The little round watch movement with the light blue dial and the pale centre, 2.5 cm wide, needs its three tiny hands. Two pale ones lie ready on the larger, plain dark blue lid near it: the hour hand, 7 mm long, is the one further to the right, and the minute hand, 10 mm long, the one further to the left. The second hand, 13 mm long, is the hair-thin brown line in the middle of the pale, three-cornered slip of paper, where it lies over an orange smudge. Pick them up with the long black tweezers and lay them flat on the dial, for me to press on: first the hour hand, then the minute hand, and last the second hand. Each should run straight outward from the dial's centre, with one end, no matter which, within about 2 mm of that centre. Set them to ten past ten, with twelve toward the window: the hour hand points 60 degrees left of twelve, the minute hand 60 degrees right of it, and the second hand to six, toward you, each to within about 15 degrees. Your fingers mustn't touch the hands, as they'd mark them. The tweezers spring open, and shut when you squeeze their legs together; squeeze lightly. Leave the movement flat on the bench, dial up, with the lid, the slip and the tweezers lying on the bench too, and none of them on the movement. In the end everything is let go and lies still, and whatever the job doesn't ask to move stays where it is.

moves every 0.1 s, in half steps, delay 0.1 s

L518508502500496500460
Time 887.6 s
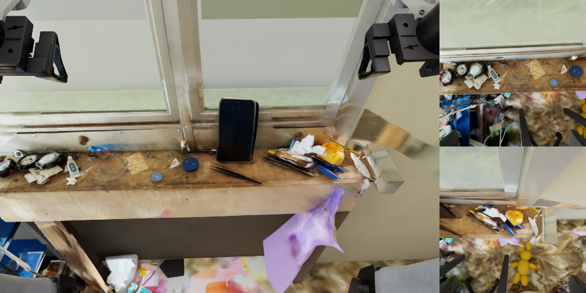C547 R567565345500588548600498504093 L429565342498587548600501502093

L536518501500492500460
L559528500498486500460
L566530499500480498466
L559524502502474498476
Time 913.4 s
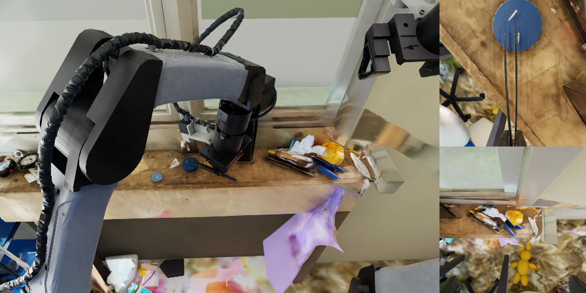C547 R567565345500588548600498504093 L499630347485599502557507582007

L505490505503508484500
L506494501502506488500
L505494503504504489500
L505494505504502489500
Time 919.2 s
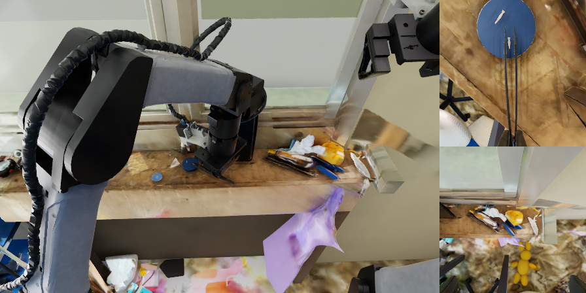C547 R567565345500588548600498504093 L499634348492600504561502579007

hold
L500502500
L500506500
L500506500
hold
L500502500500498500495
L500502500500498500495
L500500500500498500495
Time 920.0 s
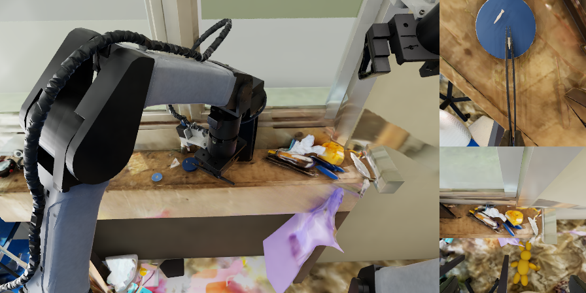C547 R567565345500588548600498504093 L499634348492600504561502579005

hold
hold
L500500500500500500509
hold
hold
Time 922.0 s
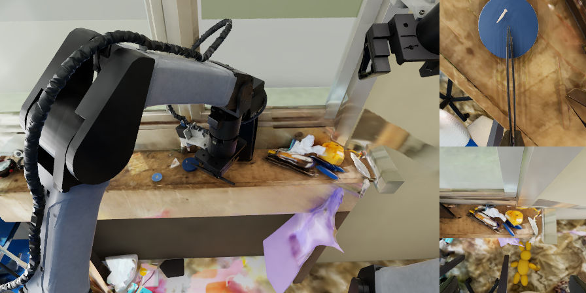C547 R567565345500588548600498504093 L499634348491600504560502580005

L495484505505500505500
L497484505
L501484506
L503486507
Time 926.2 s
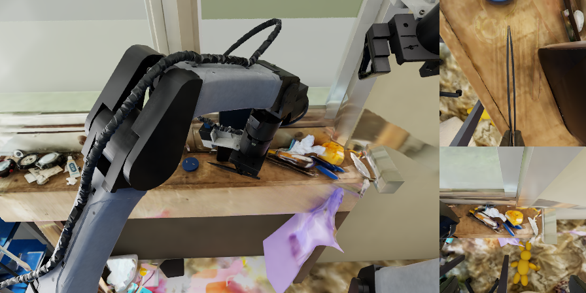C547 R567565345500588548600498504093 L512633349482598510539498592005

L489540494494500509500
L489540494494500509500
L489536494494500509500
L493522494495500505500
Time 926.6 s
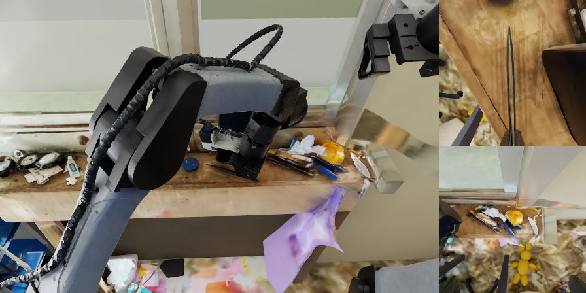C547 R567565345500588548600498504093 L511636349479597509539500592005

L496508499
hold
L498498500500500500515
L498498500500500500515
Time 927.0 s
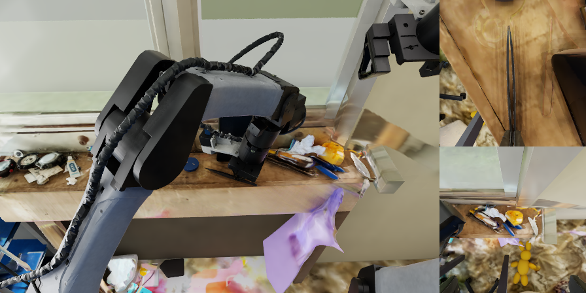C547 R567565345500588548600498504093 L511638348478597507539502592008

L498498500500500500509
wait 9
L502498502502500502500
L500498502503500505500
L500498502503498507500
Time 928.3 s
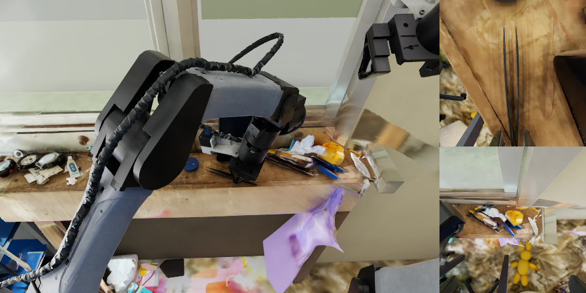C547 R567565345500588548600498504093 L510638348477597507539502592019

L502500500502498509500
L502500500502498509500
L502504500502498509500
L498508498502498511500
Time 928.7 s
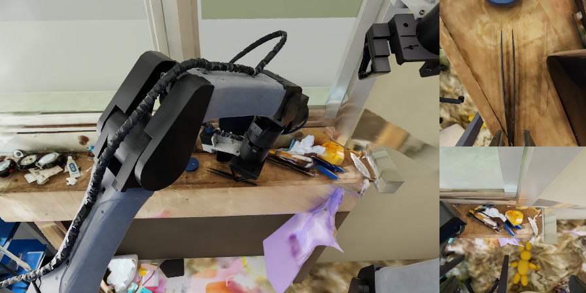C547 R567565345500588548600498504093 L511637349475596510538501592019

L498508498502498511500
L500508498502498511500
L500506498500498508500
L500506498499498506500
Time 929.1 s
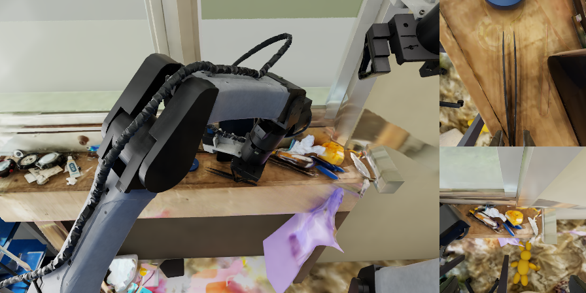C547 R567565345500588548600498504093 L511638349472595511538500592019

L498506498499498506500
L498506498
L498506498
L498504498
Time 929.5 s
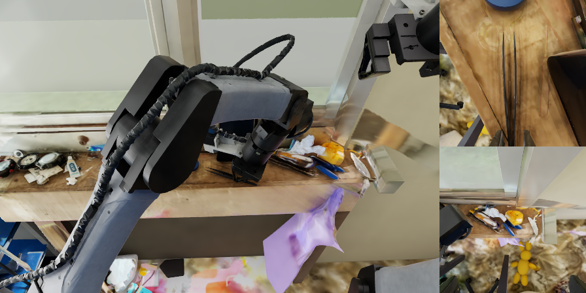C547 R567565345500588548600498504093 L510638349470595511537501593019

hold
hold
hold
L502500500500500500489
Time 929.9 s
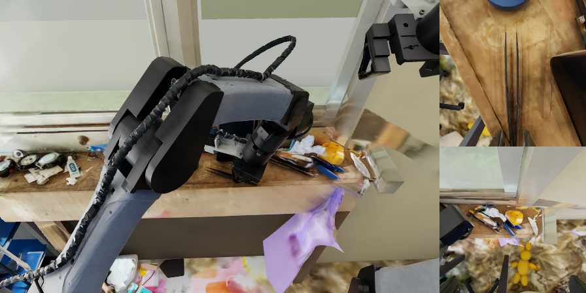C547 R567565345500588548600498504093 L510638349469594511537502593019

L502500500500500500489
L502502500500500500494
hold
hold
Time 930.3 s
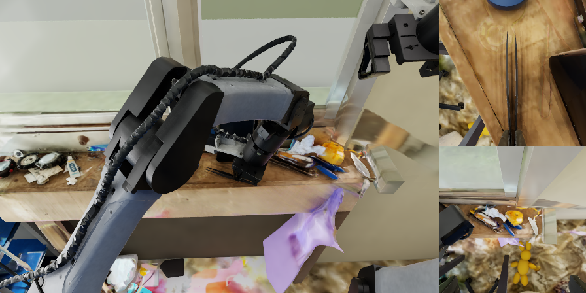C547 R567565345500588548600498504093 L510638349469594511537502593007

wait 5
L500498500
L500494500
L500486500
L500476500
L500470500
L498468498
L496470497
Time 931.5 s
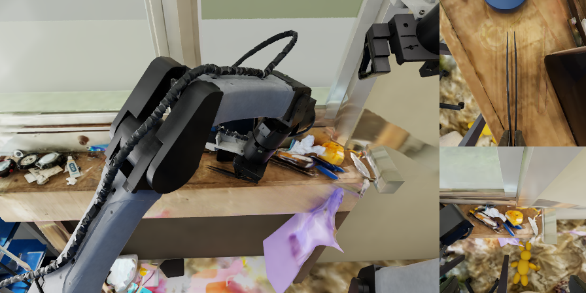C547 R567565345500588548600498504093 L511636349469594511537502593007

L496472497
L492470498497504495500
L486470497496510491500
L472466496493518484500
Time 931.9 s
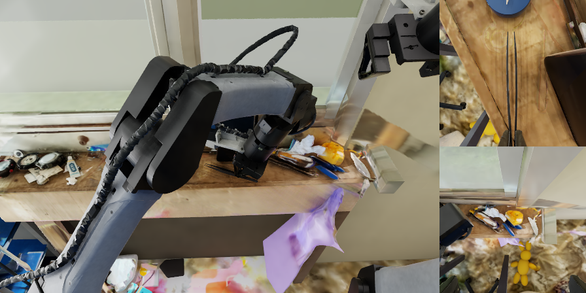C547 R567565345500588548600498504093 L510635349468594510538503593007

L465460493492526478500
L463452503492528470500
L472452508495530466500
L488462510498526471500
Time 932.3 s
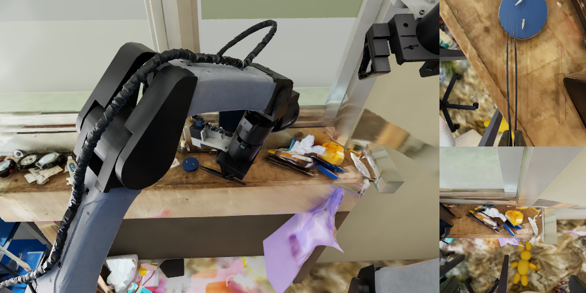C547 R567565345500588548600498504093 L503632346473596507547507588007

L495472505497524475500
L497478504497522477500
L497480504498516479500
L501482506502510482500
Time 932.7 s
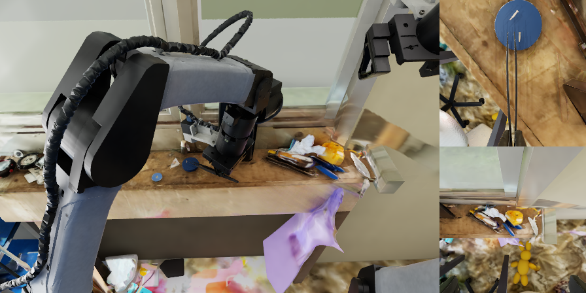C547 R567565345500588548600498504093 L499631347480598505556507583007

L507486507505506485500
L509488504505504487500
L509490504504504489500
L509490506505502487500
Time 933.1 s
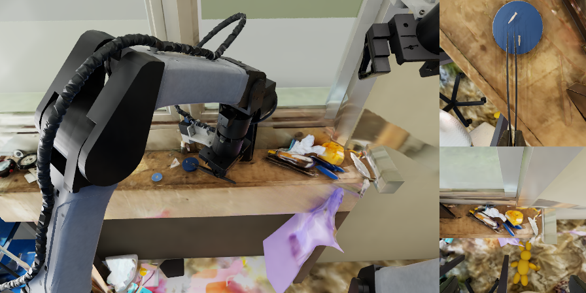C547 R567565345500588548600498504093 L499632347482598504558507581007

L509492504504502489500
L507494504504502489500
L507490504504502489500
L507488504504502489500
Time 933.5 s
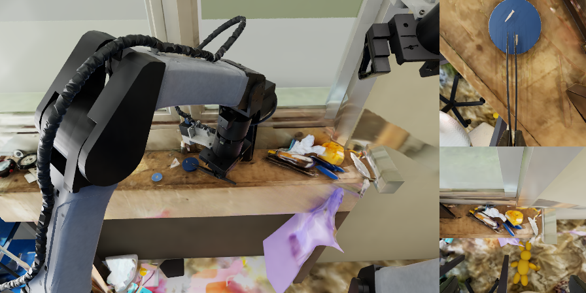C547 R567565345500588548600498504093 L499633347483598505558506581007

L507484504504502491500
L507484504504502491500
L507484504504502491500
L505484503504502491500
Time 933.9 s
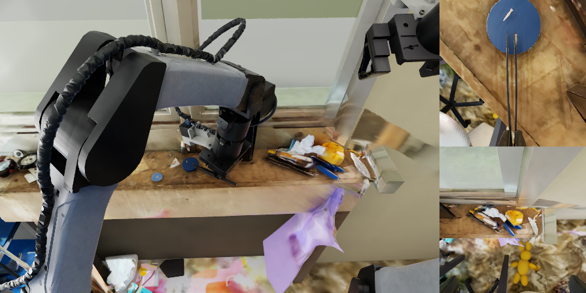C547 R567565345500588548600498504093 L499634347484599505558505581007

L504484503504500493500
L501490504
L500496502
hold
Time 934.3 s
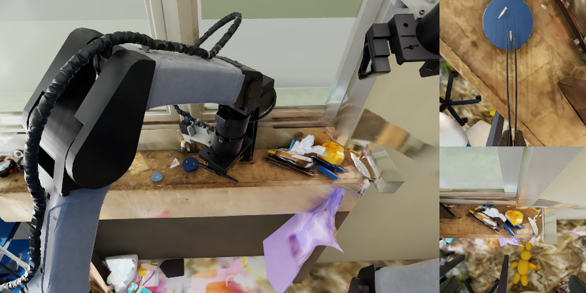C547 R567565345500588548600498504093 L500631347488599507559501581007

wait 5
L498502502
L496502501
L495502503
L493502503
L495504503
L498506502
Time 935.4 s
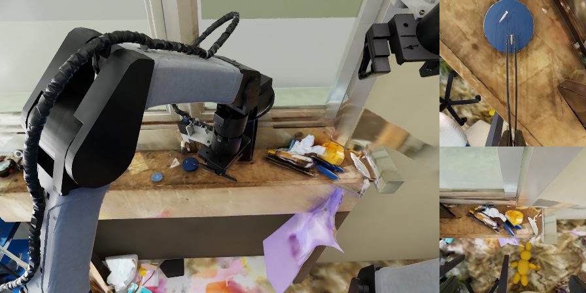C547 R567565345500588548600498504093 L499631348488599507558501581007

L500506502
L500508502
L502506502
L502506502
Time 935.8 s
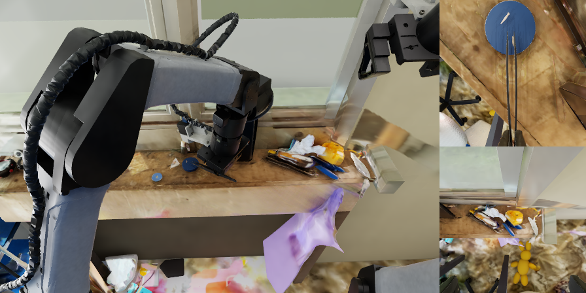C547 R567565345500588548600498504093 L499632348488599507558502581007

L502504502
L502504502
L500504502
L500504502
L500504500
hold
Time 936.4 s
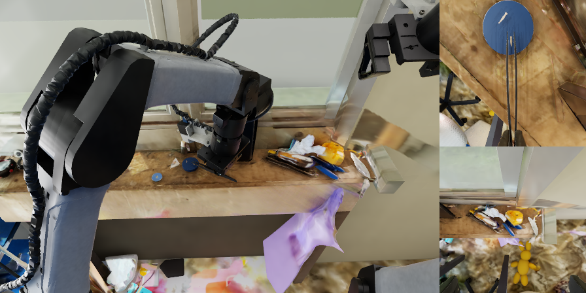C547 R567565345500588548600498504093 L499632348488599507559501581007

L498504500
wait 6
L500504500
L500506500500498500500
L500506500
L500506500
L502506500
L502508500
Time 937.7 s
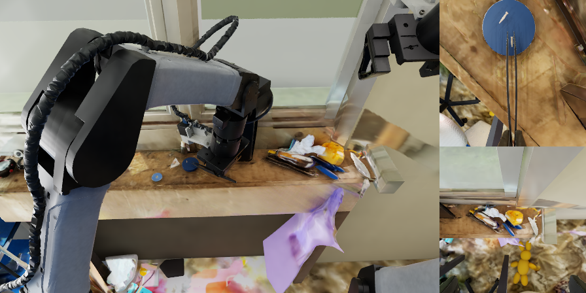C547 R567565345500588548600498504093 L499633348488599507559501581007

L500508500
L500508500
L502506500
L502504500
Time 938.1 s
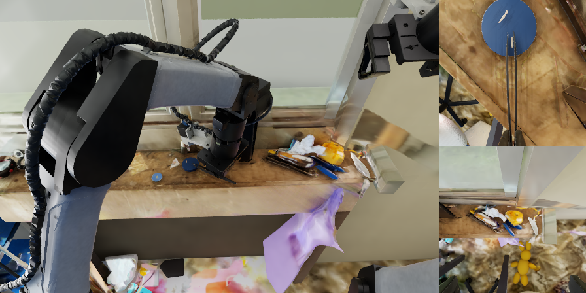C547 R567565345500588548600498504093 L499634348488599507559501581007

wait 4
L500502500
L500504498
hold
hold
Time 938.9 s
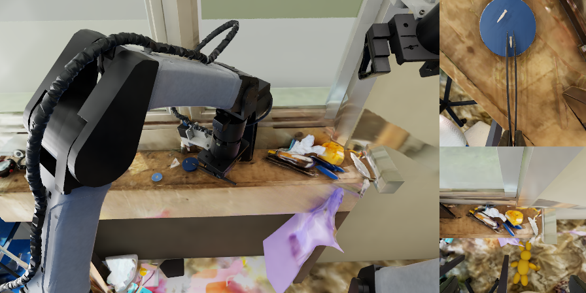C547 R567565345500588548600498504093 L499634348488599507559501581007

hold
hold
hold
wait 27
L500500500500500500495
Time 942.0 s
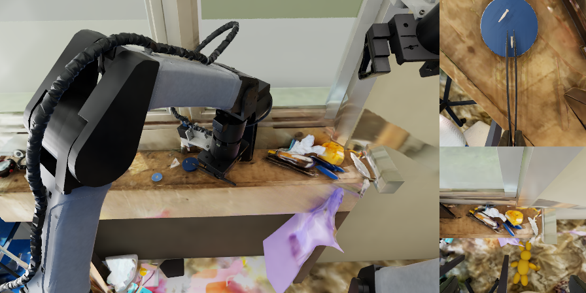C547 R567565345500588548600498504093 L499634348488599507558501581007

L500500500500500500495
L500500500500500500495
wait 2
L500500500500500500509
hold
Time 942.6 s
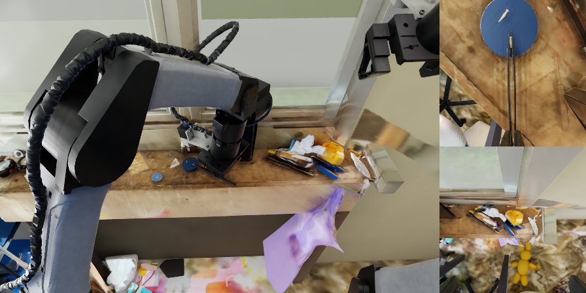C547 R567565345500588548600498504093 L499634348488599507558501581005

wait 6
L500498500
L500494500
L500488500
L500480500
L500474500
L502468502
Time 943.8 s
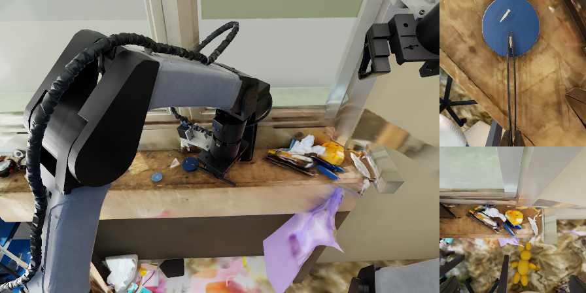C547 R567565345500588548600498504093 L499634347487599507558502581005

L503466505
L503466505
L490472500502496500500
L478474498504490503500
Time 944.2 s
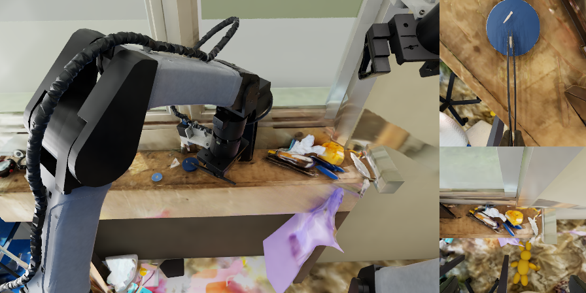C547 R567565345500588548600498504093 L499633347487599506558503581005

L454478495509480508500
L429482489510472512500
L418482491514470513500
L427480499516470511500
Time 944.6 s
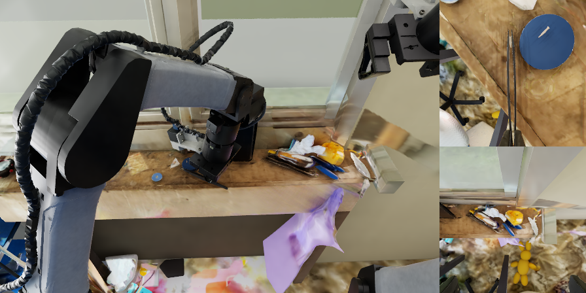C547 R567565345500588548600498504093 L492634344481598503551507586005

L442480506518476510500
L453482509517480508500
L462482508515482505500
L467482510515486505500
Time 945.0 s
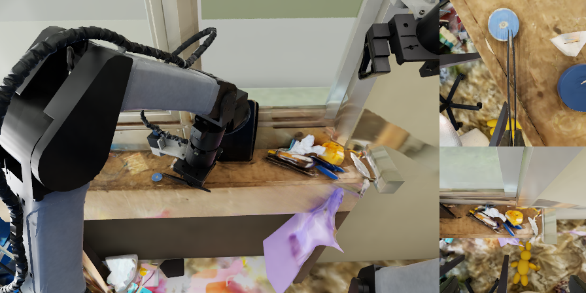C547 R567565345500588548600498504093 L483635342475597504541507591005

L479484512514490503500
L487490514512494500500
L491488514510496500500
L491492513510496500500
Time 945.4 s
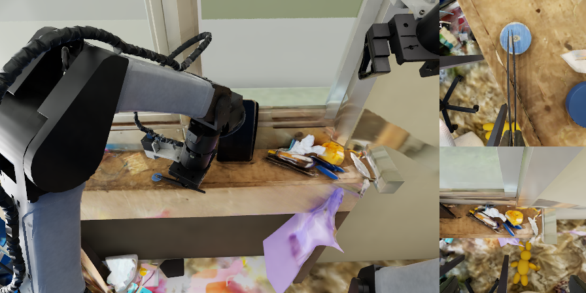C547 R567565345500588548600498504093 L481636342474596505537506593005

L494494511508496500500
L494496511508498502500
L494494511508498502500
L494494511506498501500
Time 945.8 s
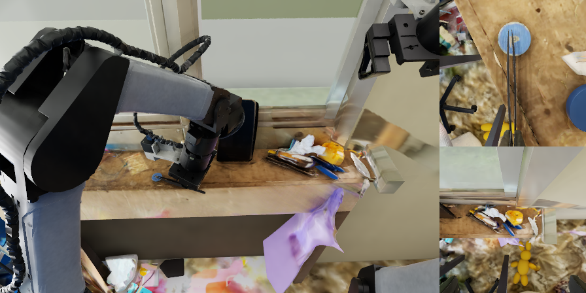C547 R567565345500588548600498504093 L481637342474596506537504593005

L493492507506498501500
L493492507
L491492506
L493490507
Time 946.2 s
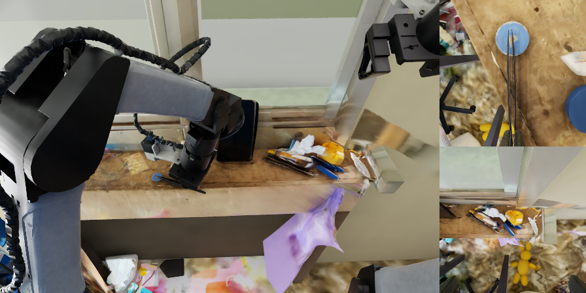C547 R567565345500588548600498504093 L481637343474596507537503593005

L493490507
L495490505
L497490504
L500492502
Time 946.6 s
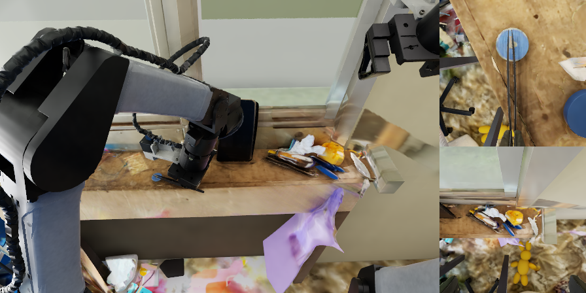C547 R567565345500588548600498504093 L480637343473596508536503593005

L500494502
hold
hold
hold
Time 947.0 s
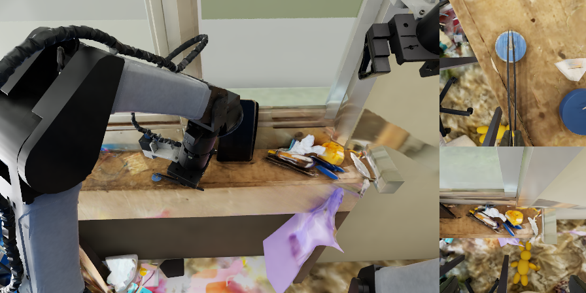C547 R567565345500588548600498504093 L480636344473596509536501593005

hold
L498500500
hold
L498502500
L498506500
L498506500
L500506500
L502504502
L502504502
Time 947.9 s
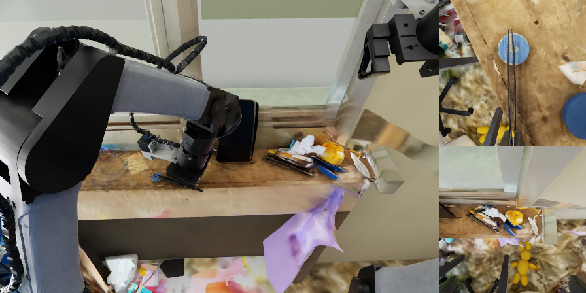C547 R567565345500588548600498504093 L479636343473596508535502593005

L502502502
hold
hold
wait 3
L500502500500500500515
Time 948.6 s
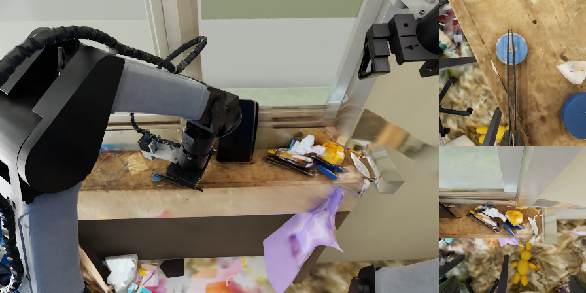C547 R567565345500588548600498504093 L479636344474596509536501593005

L500502498500500500515
L500502498500500502509
L500502498501500506500
L500504498502500509500
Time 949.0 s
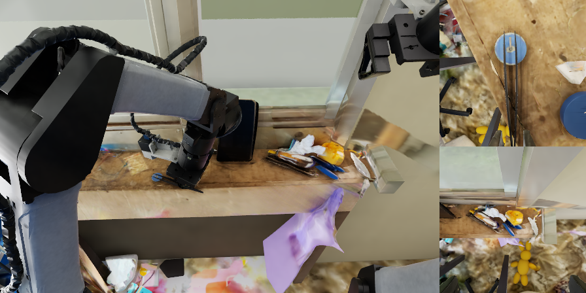C547 R567565345500588548600498504093 L479636344474596509536501593019

L500506498502500511500
L498510498502498511500
L501516496502498511500
L501516496500498508500
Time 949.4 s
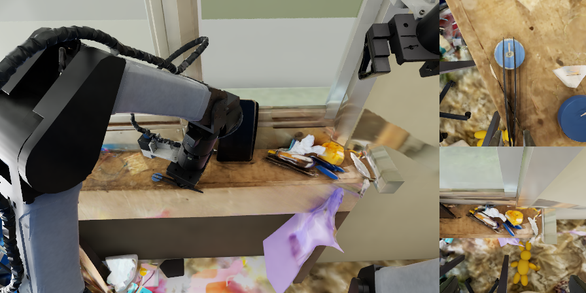C547 R567565345500588548600498504093 L479636344471595511536500593019

L501514496498498508500
L501512496
L503510496
L503510496
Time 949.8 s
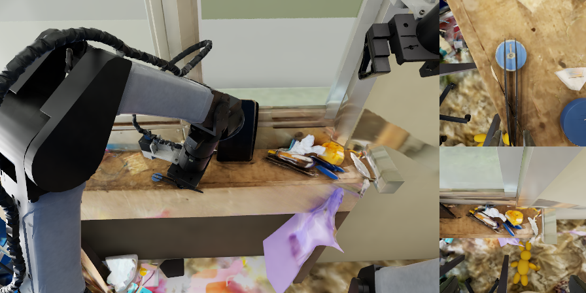C547 R567565345500588548600498504093 L478637344469594511535501594019

L505508497
L505506497
hold
hold
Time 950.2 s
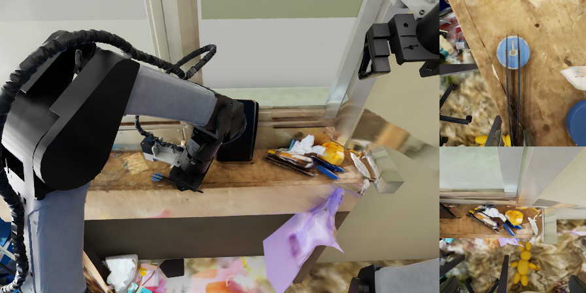C547 R567565345500588548600498504093 L479639344467594510535502594019

hold
hold
hold
hold
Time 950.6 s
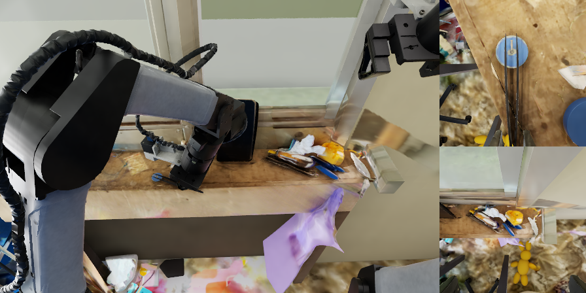C547 R567565345500588548600498504093 L479638344467594510535502594019

hold
hold
L500502500500500498488
L500500500500500498488
L500500500500500498495
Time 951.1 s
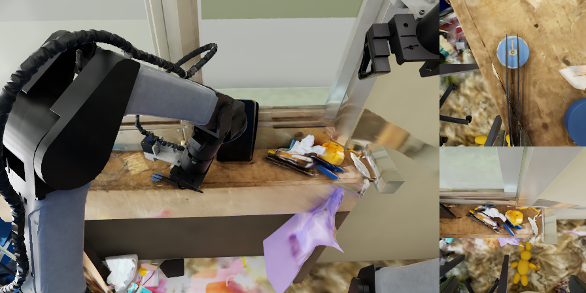C547 R567565345500588548600498504093 L479638344467594510535502594010

hold
hold
hold
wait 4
L500502500500500500513
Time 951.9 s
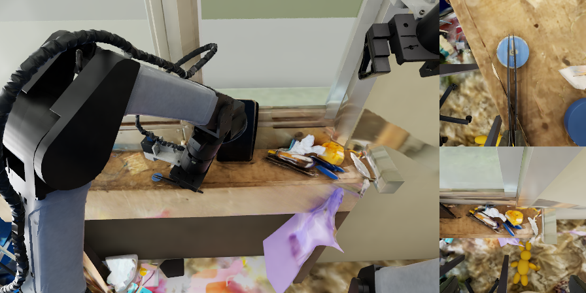C547 R567565345500588548600498504093 L479638344467594510535502594006

L502500500500500500513
L500500500500500500507
hold
hold
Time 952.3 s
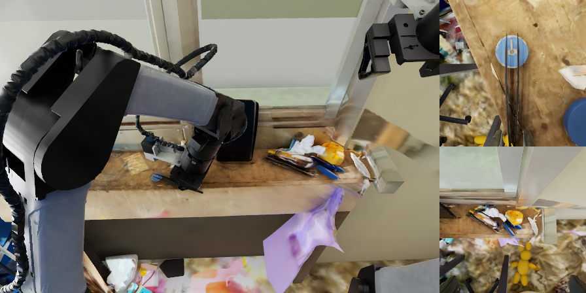C547 R567565345500588548600498504093 L479638344467594511535501594019

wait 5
L500500498500500500489
L500500498500500500489
L500500498500500500495
hold
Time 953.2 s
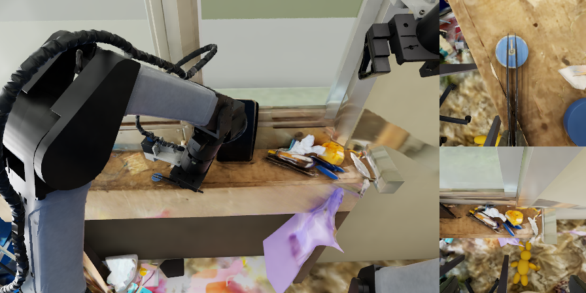C547 R567565345500588548600498504093 L479638344467594511535501594007

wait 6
L500496500502500502500
L500492500
L500486500503500505500
L500478502503500507500
L498472502503500507500
L498466508505500505500
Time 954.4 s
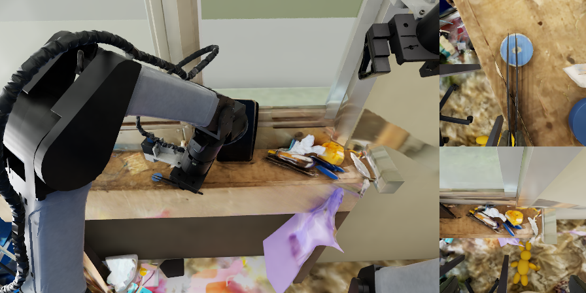C547 R567565345500588548600498504093 L479638343466594510535503594007

L500466510505500503500
L502468511505500503500
L504470509504508501500
L509474506504516499500
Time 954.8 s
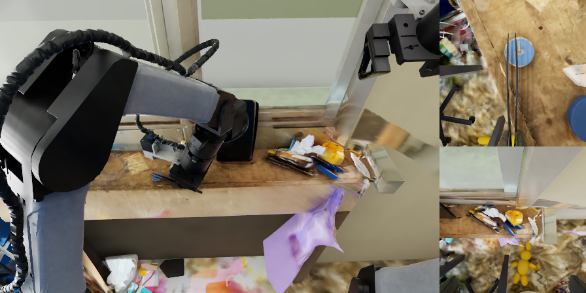C547 R567565345500588548600498504093 L478636343465593509535504594007

L514472503501532496500
L517474497497544493500
L517480495493552493500
L521484496492556490500
